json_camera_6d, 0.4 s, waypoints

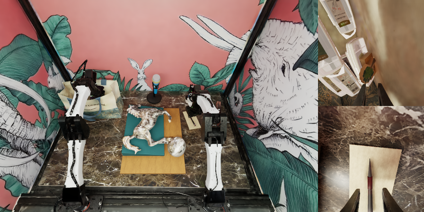R 220 65 1071, -5 51 86, 95 -23 20, 33. L -376 -57 1061, 7 24 97, 16 -96 23, 18. Camera 900, 1 -64 -77
{"right": {"position": [0.220, 0.065, 1.071], "rotation": [-0.296, -0.828, 0.477, 0.954, -0.228, 0.196], "gripper": 0.033}, "left": {"position": [-0.376, -0.057, 1.061], "rotation": [-0.984, -0.143, 0.105, 0.163, -0.960, 0.226], "gripper": 0.018}}

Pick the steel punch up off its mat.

{"right": {"position": [0.219, 0.074, 1.085], "rotation": [-0.295, -0.824, 0.484, 0.954, -0.226, 0.198], "gripper": 0.032}, "left": {"position": [-0.375, -0.057, 1.060], "rotation": [-0.984, -0.141, 0.109, 0.163, -0.960, 0.228], "gripper": 0.017}}
